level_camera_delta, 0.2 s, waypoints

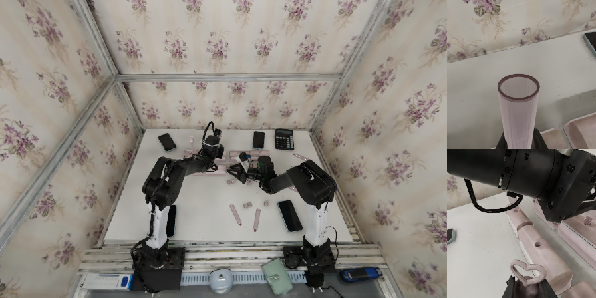R 42 775 504, -93 20 32, 36 19 91, 21. L -26 763 655, 20 49 85, 96 8 -27, 19. Camera 875, 1 77 63, 100 -1 0

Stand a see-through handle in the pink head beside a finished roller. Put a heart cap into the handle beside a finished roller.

R500500500500500500494 L499507500502500499494
